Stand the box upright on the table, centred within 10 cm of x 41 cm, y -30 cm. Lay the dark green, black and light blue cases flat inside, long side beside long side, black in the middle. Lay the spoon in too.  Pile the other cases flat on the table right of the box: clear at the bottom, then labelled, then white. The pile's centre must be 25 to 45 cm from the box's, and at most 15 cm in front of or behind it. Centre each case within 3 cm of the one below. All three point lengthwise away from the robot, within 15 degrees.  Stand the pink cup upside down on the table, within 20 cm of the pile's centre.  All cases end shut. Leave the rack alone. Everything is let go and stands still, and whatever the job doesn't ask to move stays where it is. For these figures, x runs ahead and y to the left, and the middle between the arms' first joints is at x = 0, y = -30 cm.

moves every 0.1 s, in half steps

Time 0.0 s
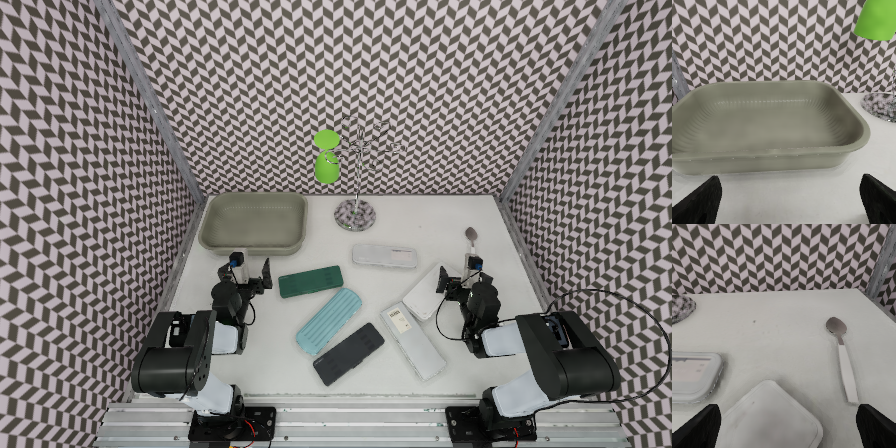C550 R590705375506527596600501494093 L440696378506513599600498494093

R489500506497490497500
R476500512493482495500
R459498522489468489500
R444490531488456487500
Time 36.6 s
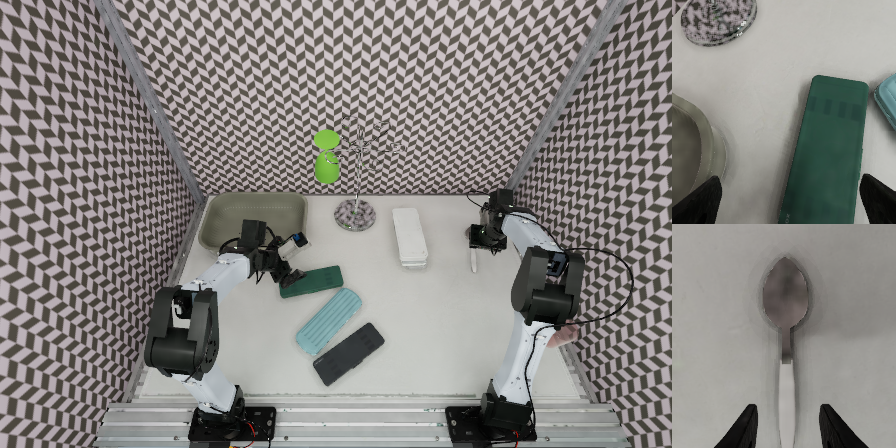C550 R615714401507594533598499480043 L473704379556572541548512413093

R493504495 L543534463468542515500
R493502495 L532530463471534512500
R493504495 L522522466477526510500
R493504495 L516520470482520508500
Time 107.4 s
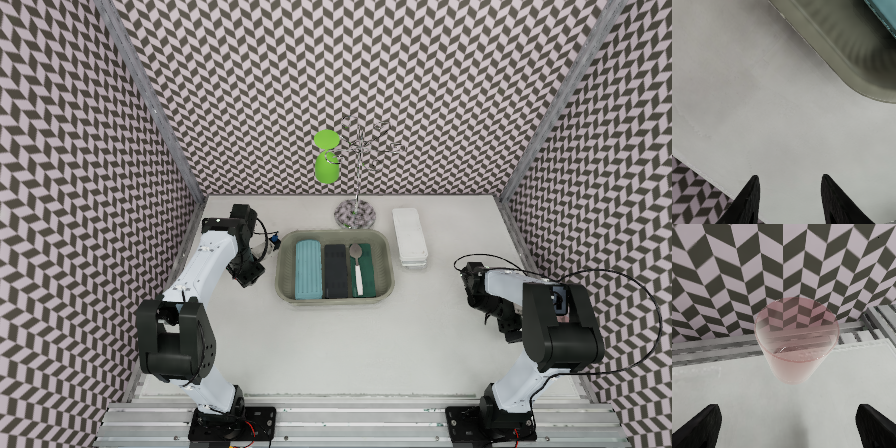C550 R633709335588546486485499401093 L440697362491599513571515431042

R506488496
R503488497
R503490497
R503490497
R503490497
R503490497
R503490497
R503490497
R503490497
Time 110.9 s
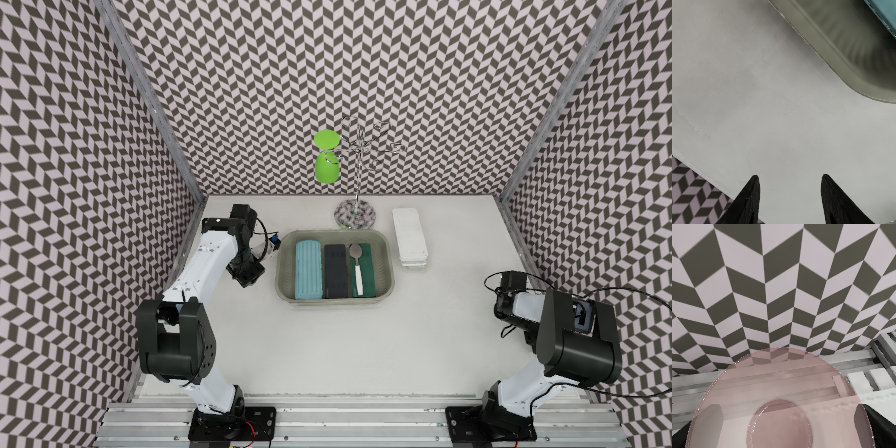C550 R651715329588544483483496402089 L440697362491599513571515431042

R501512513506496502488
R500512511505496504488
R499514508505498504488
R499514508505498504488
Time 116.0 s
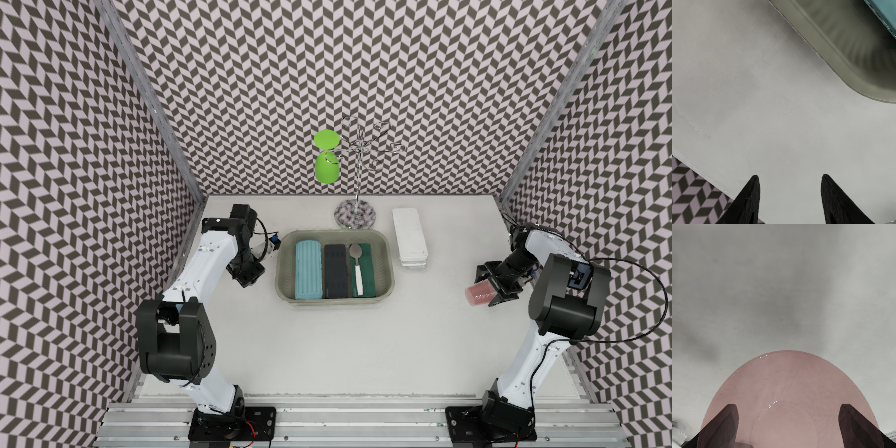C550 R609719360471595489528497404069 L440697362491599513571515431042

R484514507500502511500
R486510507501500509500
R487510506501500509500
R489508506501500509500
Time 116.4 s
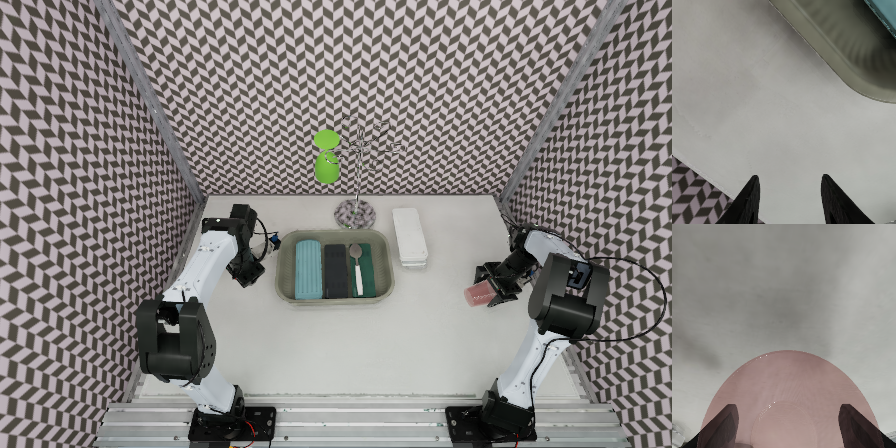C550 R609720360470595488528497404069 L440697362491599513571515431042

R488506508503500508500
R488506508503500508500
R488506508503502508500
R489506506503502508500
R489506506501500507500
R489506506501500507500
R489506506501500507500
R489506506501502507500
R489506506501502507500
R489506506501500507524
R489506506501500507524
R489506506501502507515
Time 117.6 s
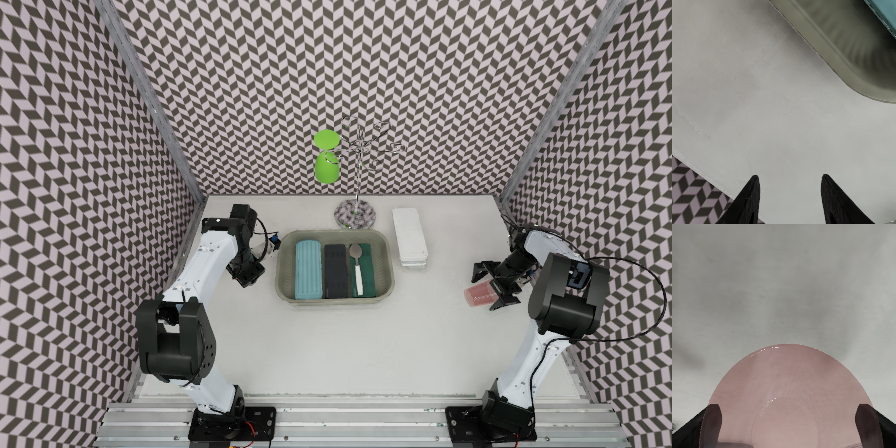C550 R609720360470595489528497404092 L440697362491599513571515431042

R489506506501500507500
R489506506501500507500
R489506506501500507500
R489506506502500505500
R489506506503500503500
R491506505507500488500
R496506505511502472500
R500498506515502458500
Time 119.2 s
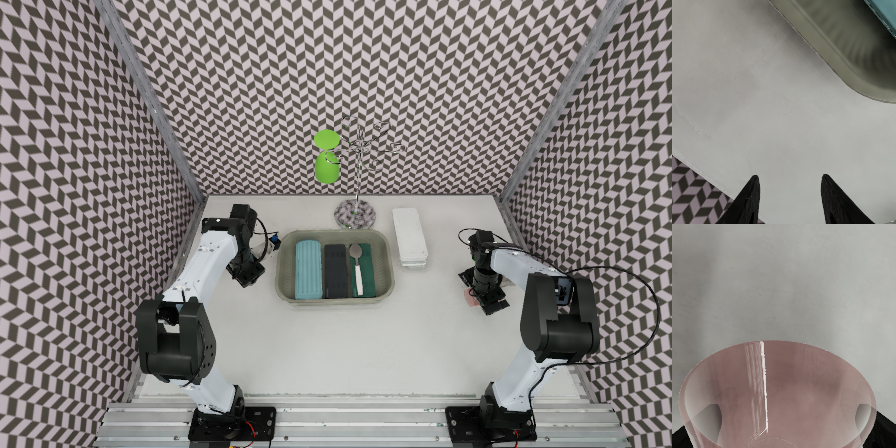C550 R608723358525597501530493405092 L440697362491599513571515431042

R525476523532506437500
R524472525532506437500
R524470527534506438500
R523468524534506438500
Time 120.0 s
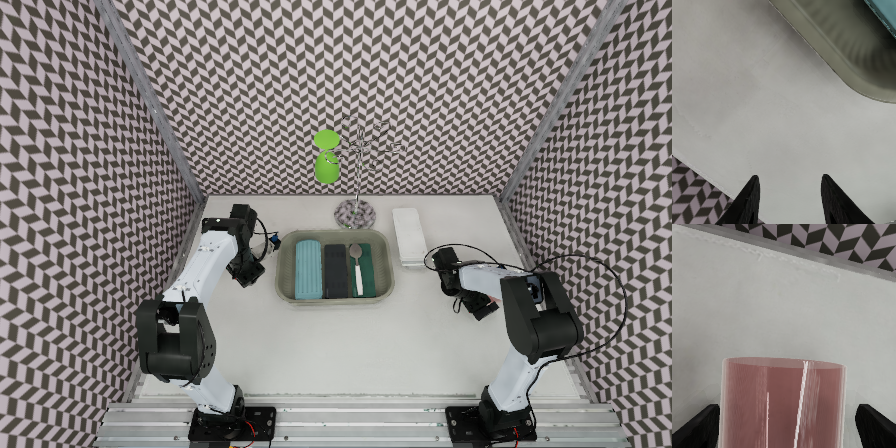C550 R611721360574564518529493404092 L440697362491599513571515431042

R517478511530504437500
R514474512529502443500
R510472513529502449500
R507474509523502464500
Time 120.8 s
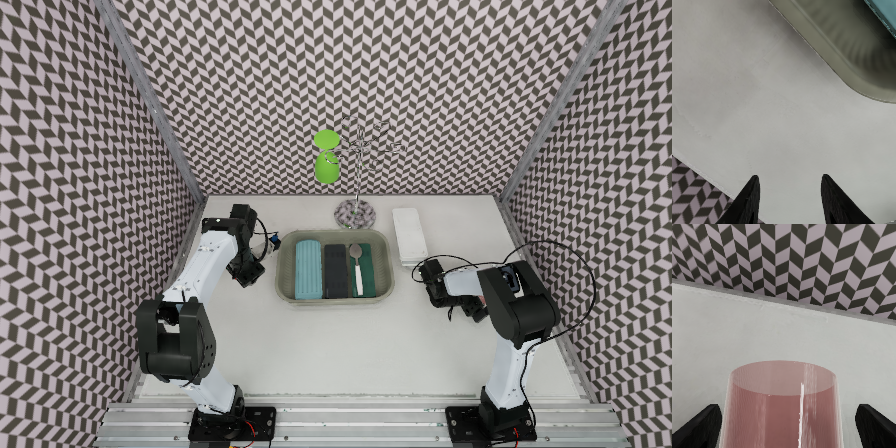C550 R614718361590537523526496404092 L440697362491599513571515431042

R499492504509498493500
R497492503507498494500
R497490503507498494500
R496490505507498494500
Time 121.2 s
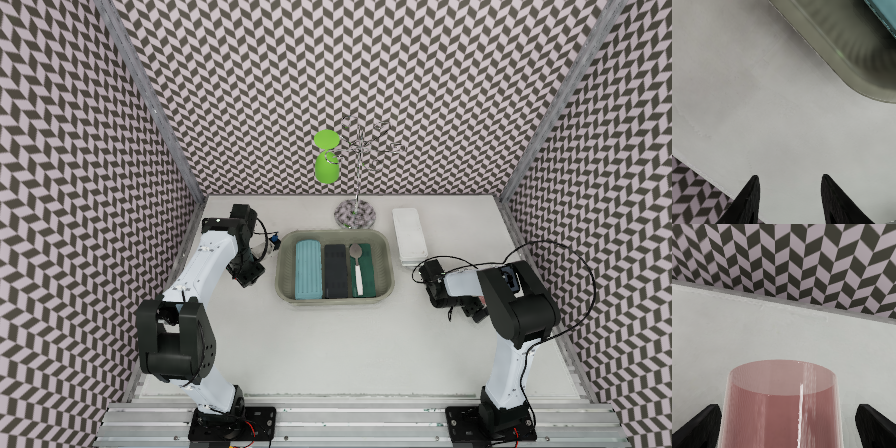C550 R614719361590537523526497404092 L440697362491599513571515431042

R496490505507498494500
R496490505507498494500
R496490505507498494500
R496490505507498494500
R497492503505500493500
R499494502
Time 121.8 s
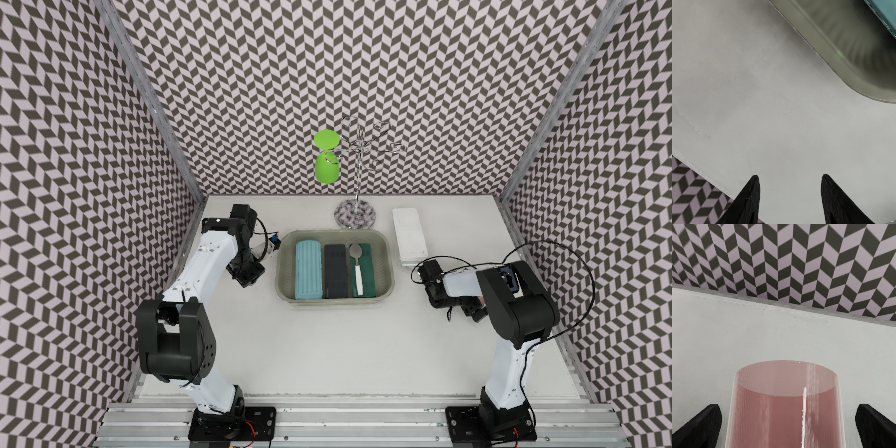C550 R613717361591534525527498404092 L440697362491599513571515431042

hold
hold
hold
hold
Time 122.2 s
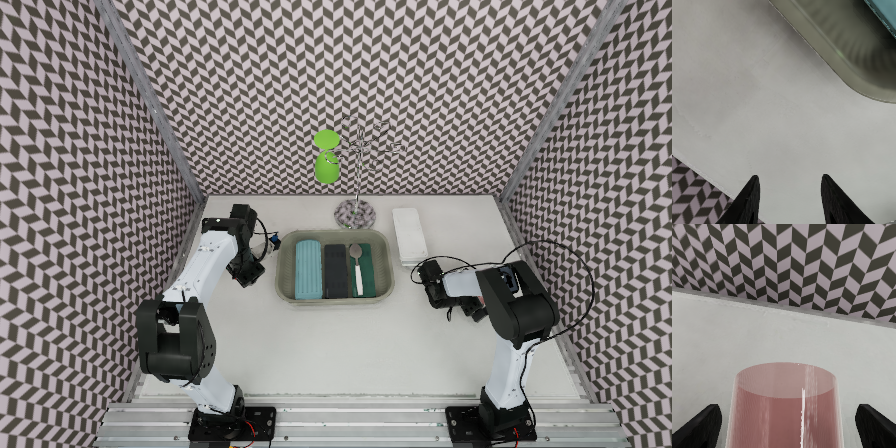C550 R613717361591533525527498404092 L440697362491599513571515431042

hold
hold
R499498504
R499498504
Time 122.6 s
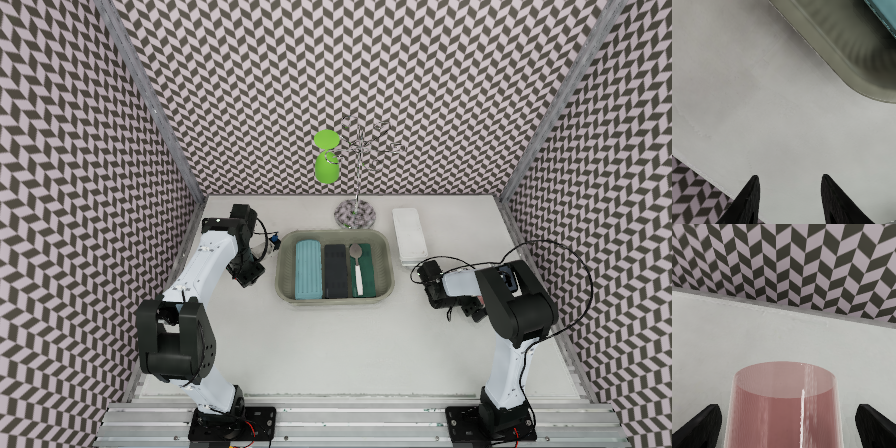C550 R613717361591533524526498404092 L440697362491599513571515431042

hold
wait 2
R495504502
R491508501
R487510501
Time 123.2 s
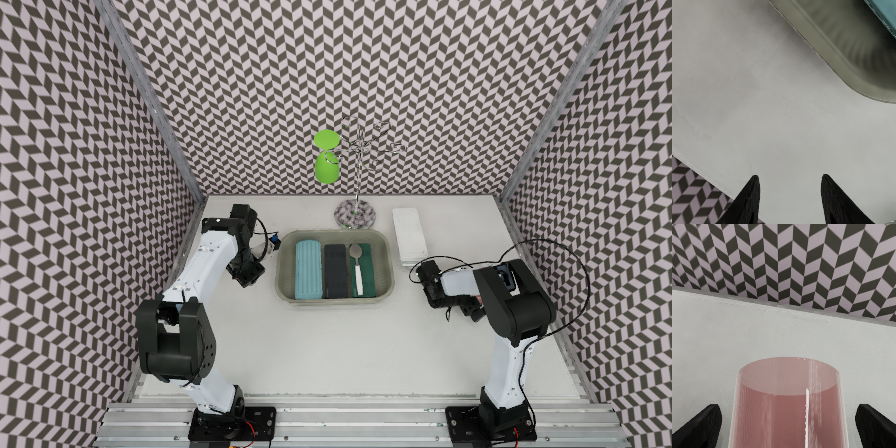C550 R613718361591533524526498404092 L440697362491599513571515431042

R487510499
R493506497502500501494
R497504497502500501494
R500502496499500502488
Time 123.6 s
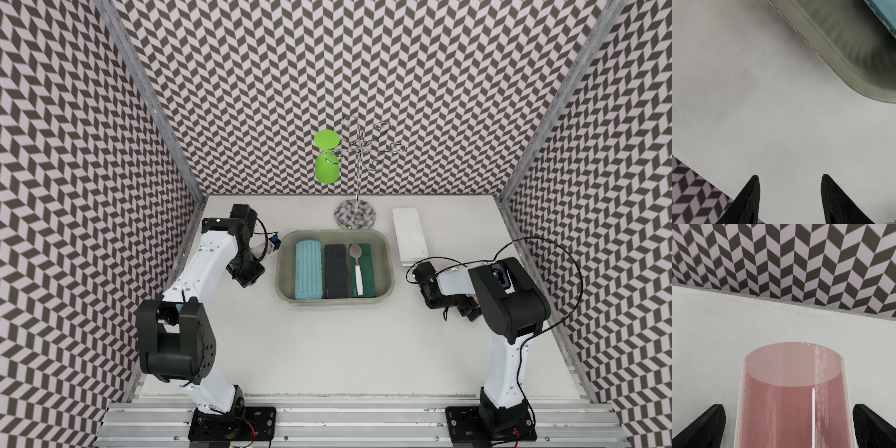C550 R611719362591533525527499404085 L440697362491599513571515431042

R501502496499500502488
R501502496499500502488
R501502496499500502488
R501502496499500502488
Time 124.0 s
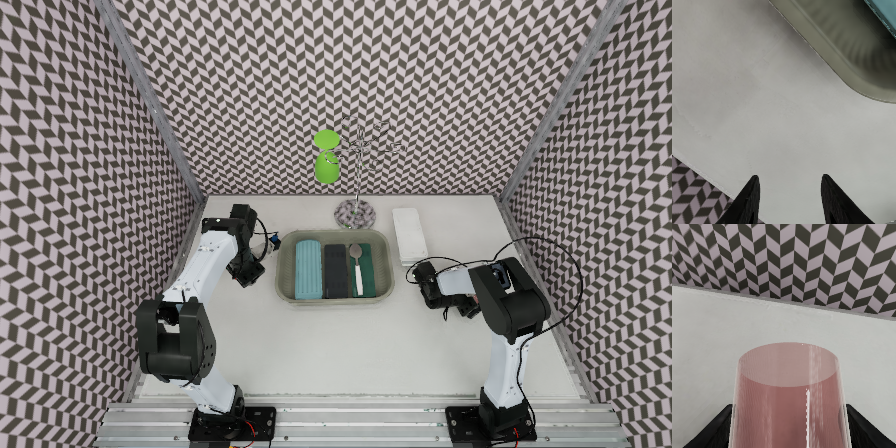C550 R611719362591533525527499404068 L440697362491599513571515431042

R500502496499500502488
R500502496499500502488
R501502496499500502494
R501502496499500502494
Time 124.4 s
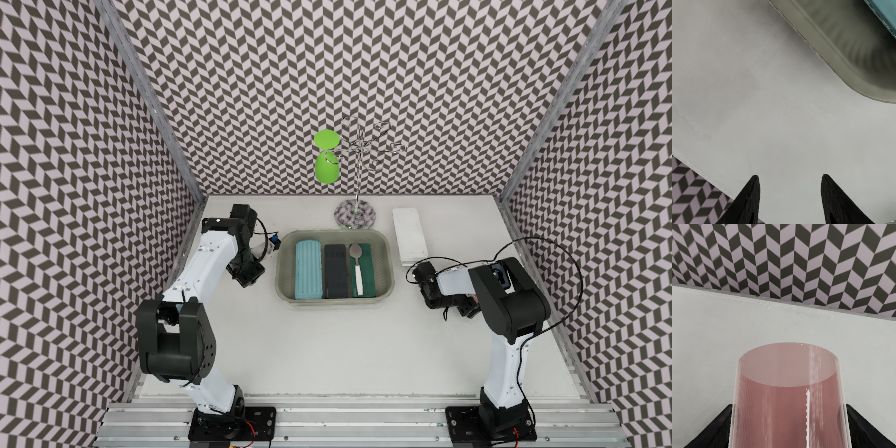C550 R611719362591533525527499404068 L440697362491599513571515431042

R499482497499502504494
R498462499499502508504
R492446510501506524500
R484434519503510540500
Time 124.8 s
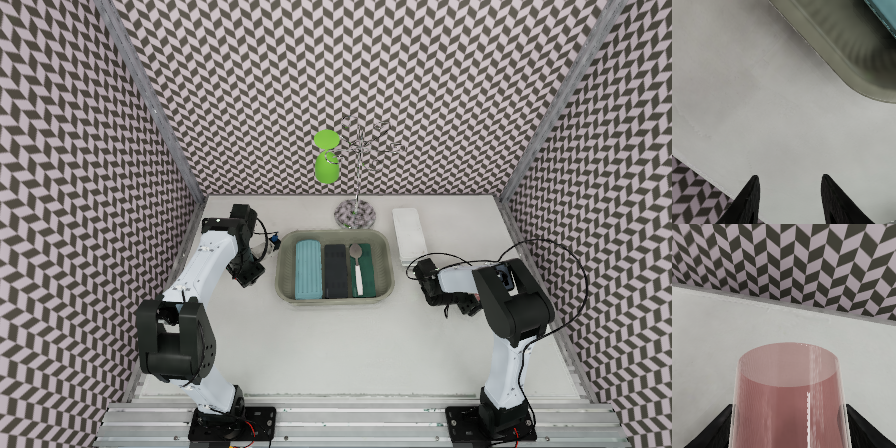C550 R610715363590537524526499404068 L440697362491599513571515431042

R479444526504514553500
R482464519498516558500
R484486508493516560500
R481496505492514562500
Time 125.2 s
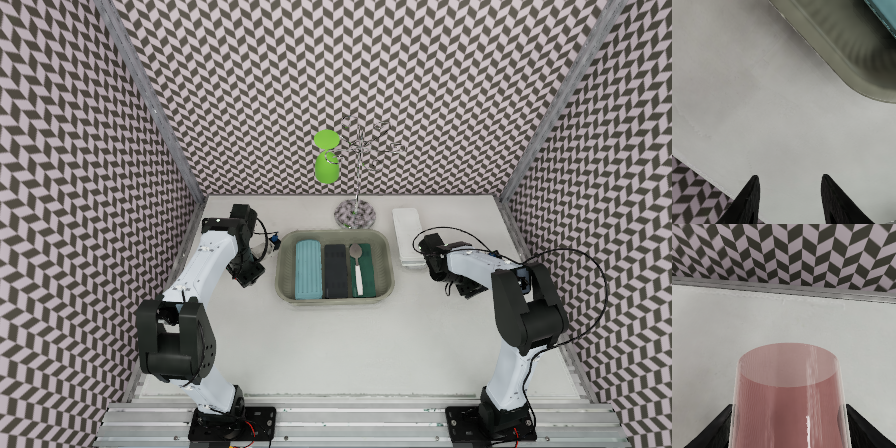C550 R607708369580557520519507402068 L440697362491599513571515431042

R475494509495514565500
R471492512497514566500
R469490518500514565500
R465492516500514565500
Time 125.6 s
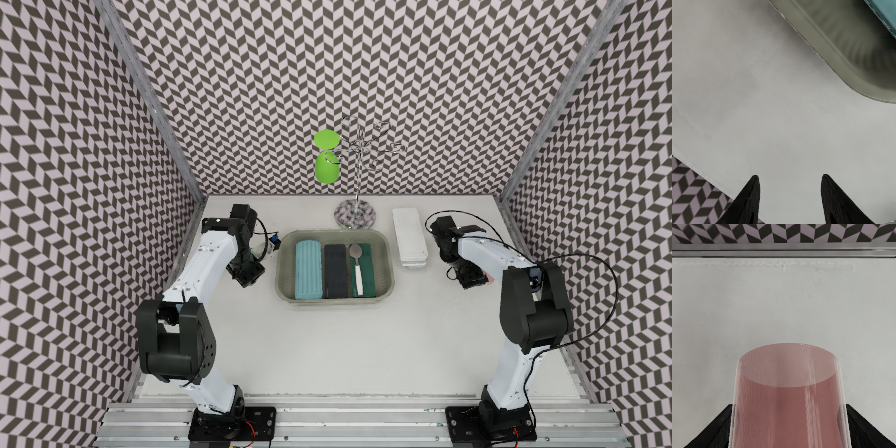C550 R605707372564575514510510401068 L440697362491599513571515431042

R465496516500514565500
R463500517497514566500
R462506519497514566500
R459512520496514568500
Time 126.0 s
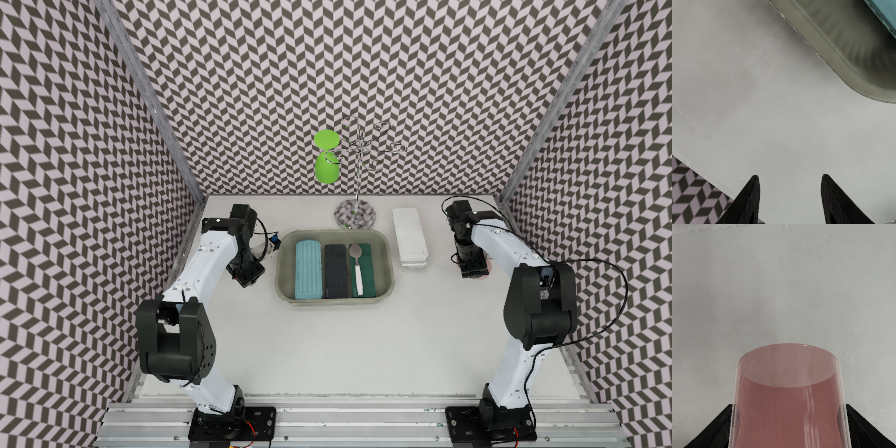C550 R602705377538592512498513401068 L440697362491599513571515431042

R458514518496514568500
R457512521496514568500
R455508525499512566500
R455508527499512566500
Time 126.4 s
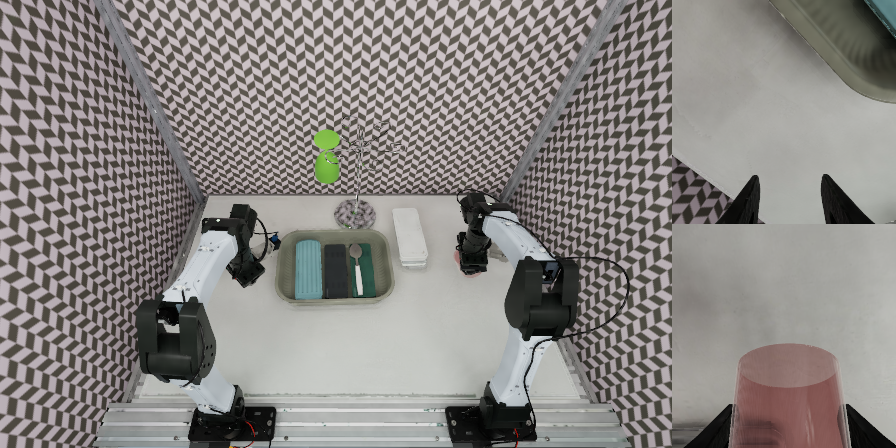C550 R598707381512599509487510401068 L440697362491599513571515431042

R455508527501512567500
R456508530501514567500
R456512530503514568500
R455514531503514568500
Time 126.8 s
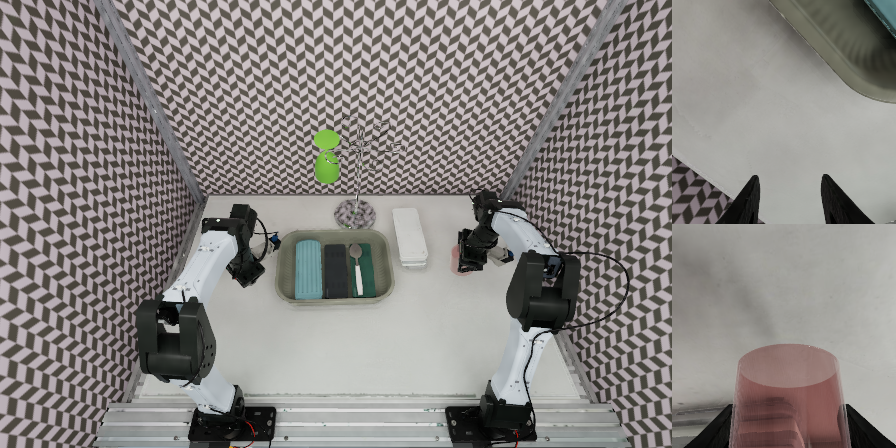C550 R595711384485599508478504403068 L440697362491599513571515431042

R458520530504512560500
R464518531506510550500
R468514530508506540500
R476504523508504529500
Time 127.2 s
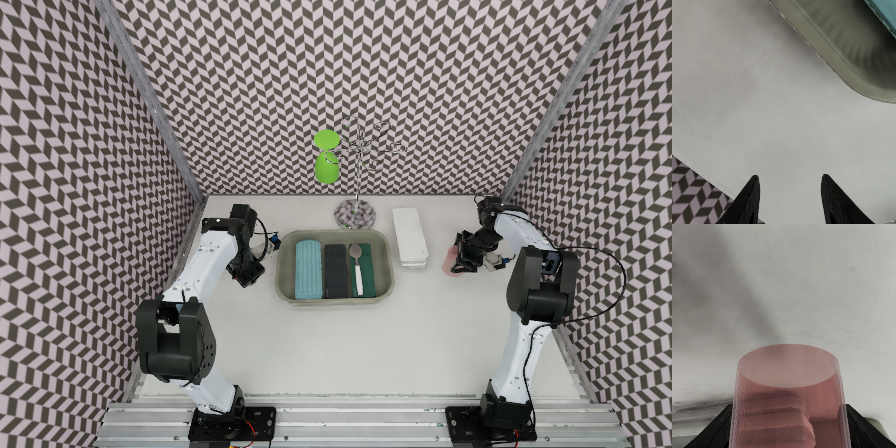C550 R591715386467594508473499404068 L440697362491599513571515431042

R482504517506504522500
R487508512505504519500
R490514509504504517500
R491516505502504516500
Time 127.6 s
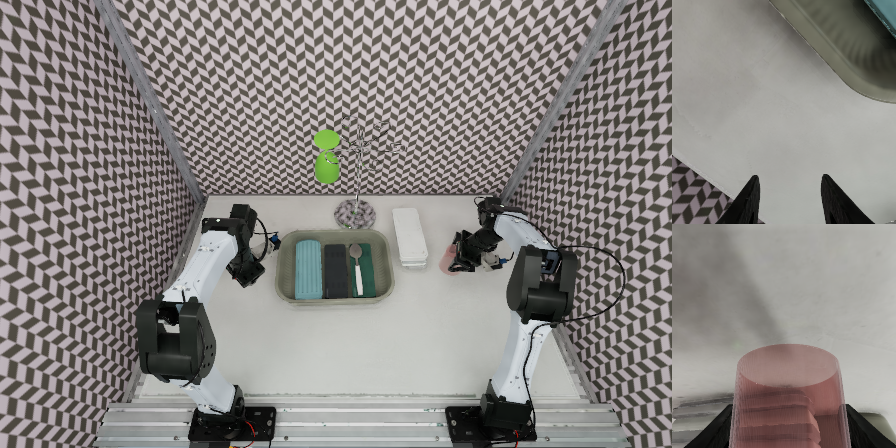C550 R590716388464593510473500404068 L440697362491599513571515431042

R494518504501502513500
R494520504501502513500
R494516504502502512500
R493512501502502512500
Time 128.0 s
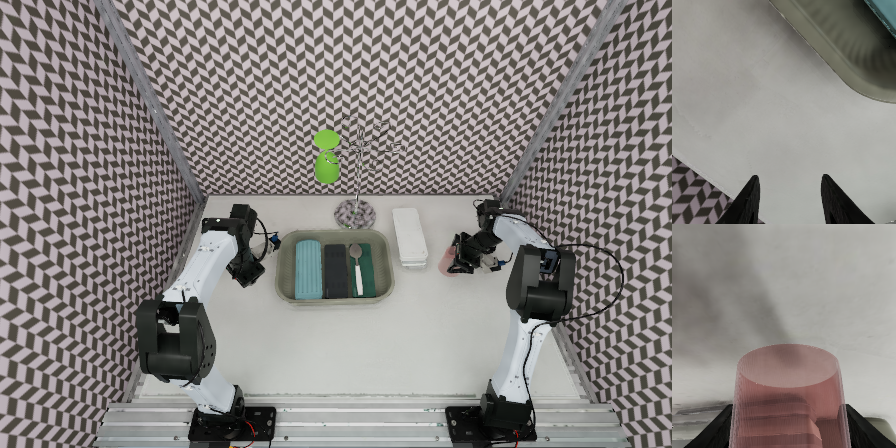C550 R590718388463592510472500404068 L440697362491599513571515431042

R492506503502502512500
R492502503502502512500
R492502503500502511500
R493502501500502511500
R493502501500502511500
R493500501502502512500
R493500501500502511500
R493500501500502511500
R493500501500502511500
R493500501500502511500
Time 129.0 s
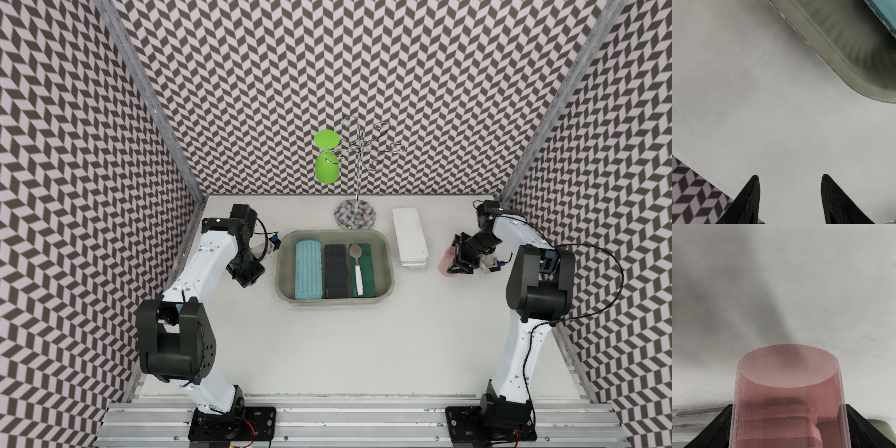C550 R590719388463592511472500404068 L440697362491599513571515431042

R493500501500502511500
R495500502500502511500
R497500501501502507500
hold
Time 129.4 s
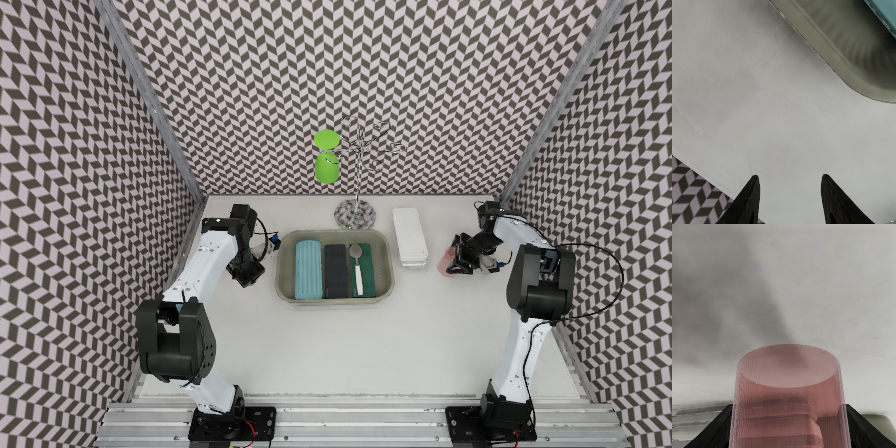C550 R590719388460591511472499404068 L440697362491599513571515431042

R497498501
hold
hold
hold
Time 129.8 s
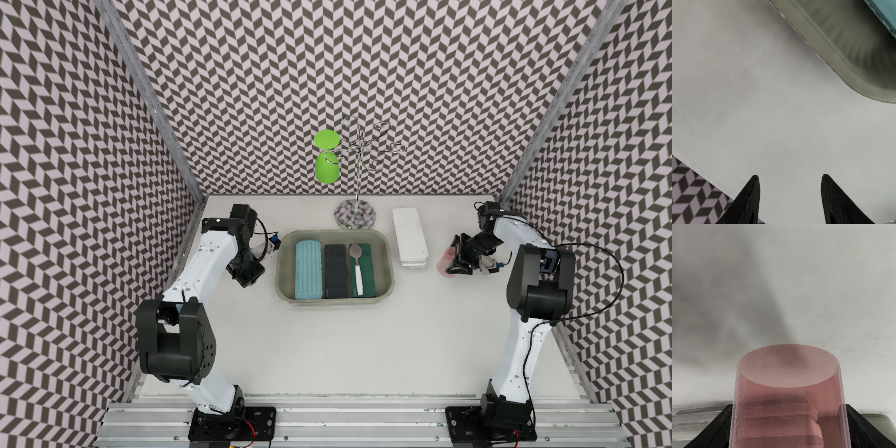C550 R590719388459591511471498404068 L440697362491599513571515431042

hold
R499496502
R499496502
R499496502500500500526
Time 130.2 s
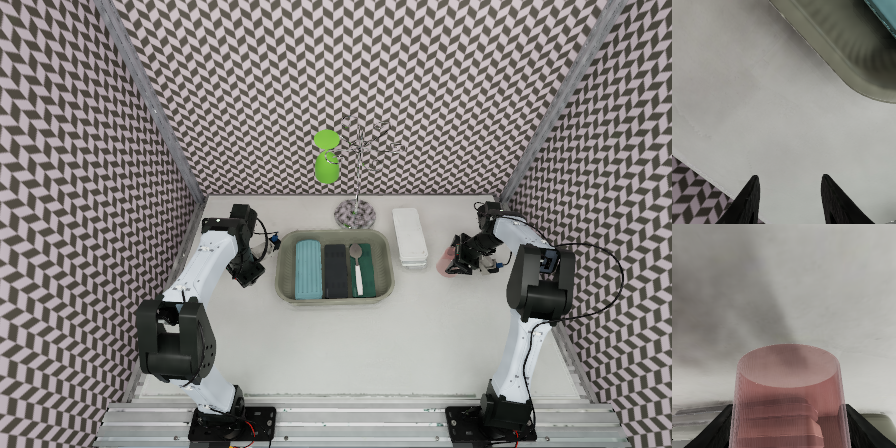C550 R589719388459590511471499404072 L440697362491599513571515431042

R500496500500500500526
R500496500500500500516
hold
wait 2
R512462496
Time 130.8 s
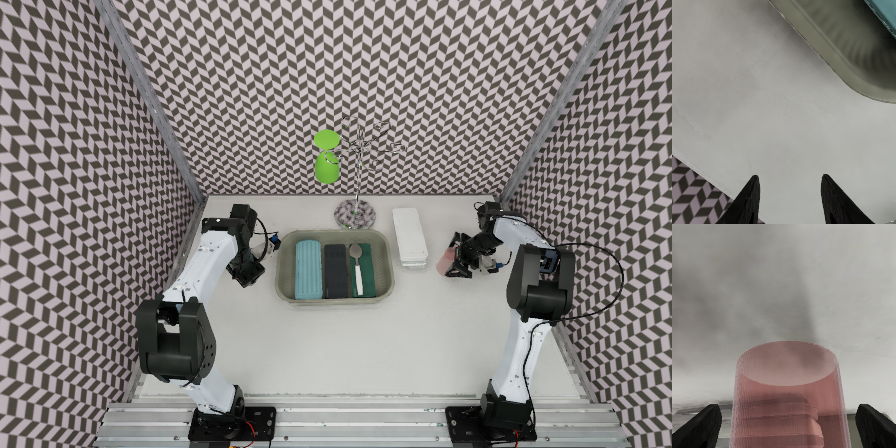C550 R589719388459590511471498404093 L440697362491599513571515431042

R526428493
R541390490
R546364488
R534378479
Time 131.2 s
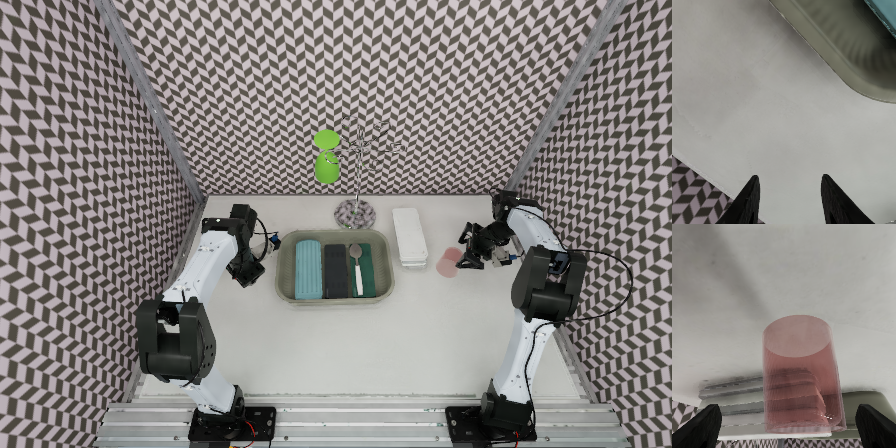C550 R596706389459590513468499405093 L440697362491599513571515431042

R520400471500494500500
R506440470497492501500
R497466475497492501500
R498478484500494500500
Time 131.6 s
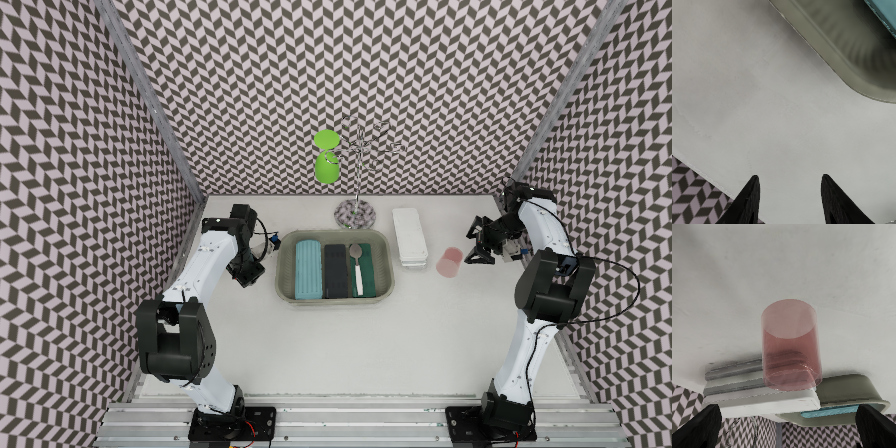C550 R598699387458590511469497405093 L440697362491599513571515431042

R499478493
R499478497504496500500
R499480497505496498500
R500478500505496498500
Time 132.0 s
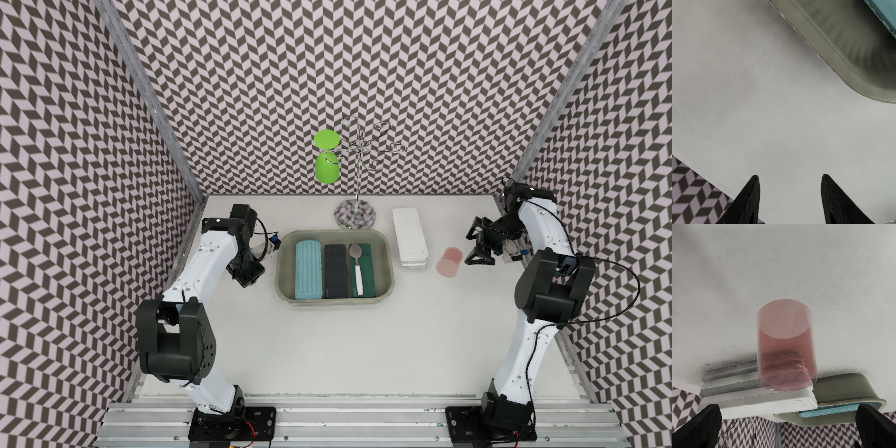C550 R598699386458590510469496405093 L440697362491599513571515431042

R500480500505496498500
R500480500505496498500
R500480500505496498500
R500480500505496498500
R502480501505496498500
R501480503507496499500
R501480503507496499500
R501482503507496499500
R501482503507496499500
R501482503507496499500
R501482503507496499500
R501482503505496498500
R501482503505496498500
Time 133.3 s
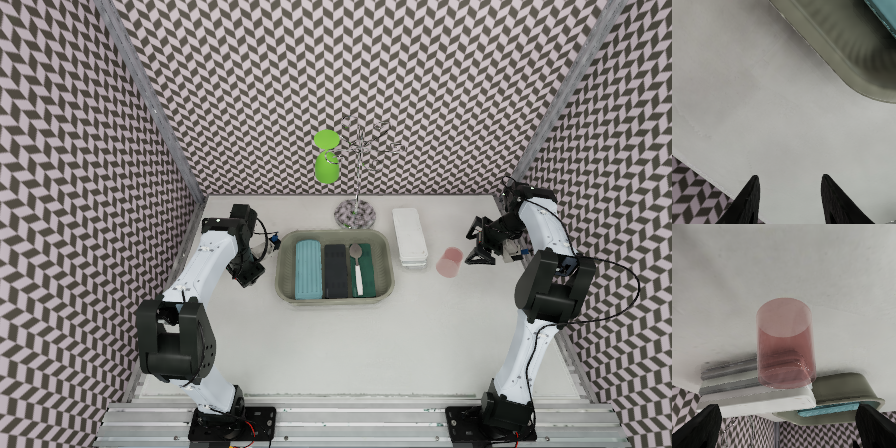C550 R598698386458590510470497405093 L440697362491599513571515431042

R502484501505498498500
R501488498
R499490497
R501490498
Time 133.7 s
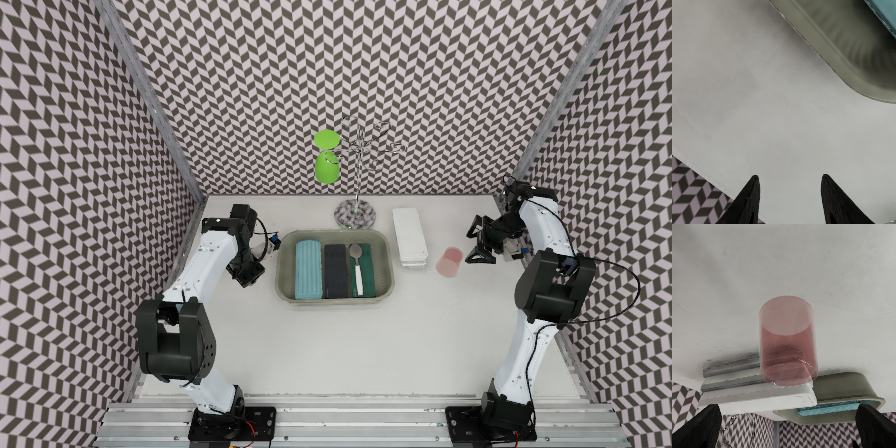C550 R598697386458590510471497404093 L440697362491599513571515431042

R501490498
R501490498
R501490498
R501490498
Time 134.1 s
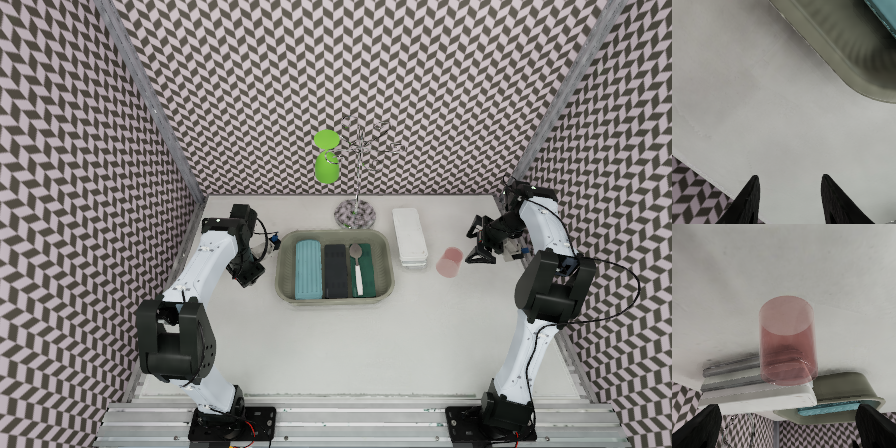C550 R598697386458590510471497404093 L440697362491599513571515431042

R501490498
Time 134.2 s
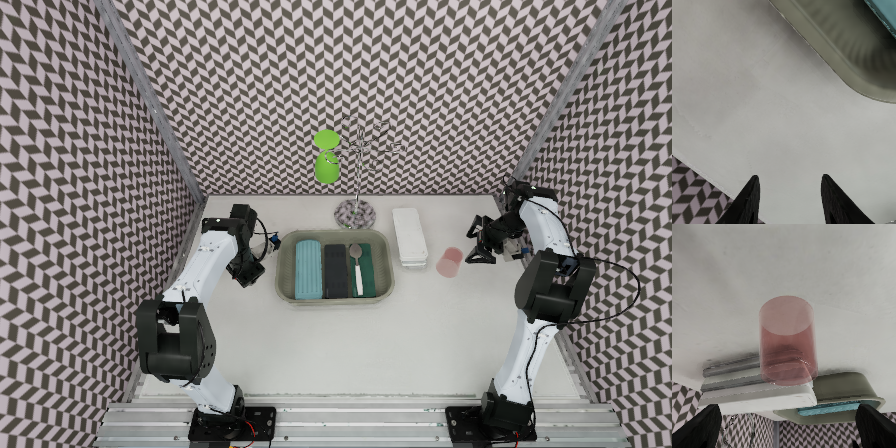C550 R598697386458590510471497404093 L440697362491599513571515431042

done
